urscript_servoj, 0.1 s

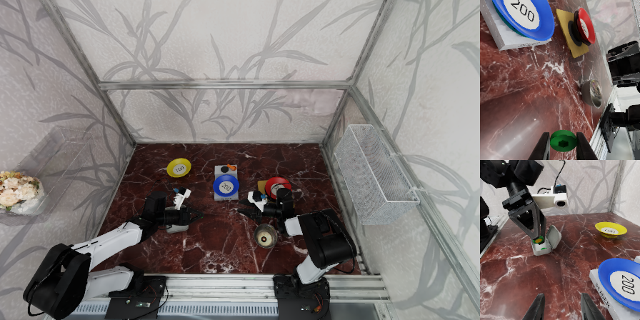R joints 15 93 23 53 -65 -15, 266 -80 135, 17 98 -12, 99 -17 -1, 35. L joints -21 72 25 7 44 -32, 239 91 110, 27 -84 -47, -32 -54 78, 23. Camera -107 -85 905, 63 1 -78, 1 -100 -1
servoj([0.2630, 1.6250, 0.4011, 0.9189, -1.1383, -0.2679]) # right
rq_move(159) # right
servoj([-0.3614, 1.2503, 0.4394, 0.1165, 0.7631, -0.5512]) # left
rq_move(193) # left

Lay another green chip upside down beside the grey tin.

servoj([0.3234, 1.7937, 0.4597, 1.2897, -1.2526, -0.0095]) # right
rq_move(156) # right
servoj([-0.3758, 1.3928, 0.4351, 0.4775, 0.8971, -0.8388]) # left
rq_move(204) # left
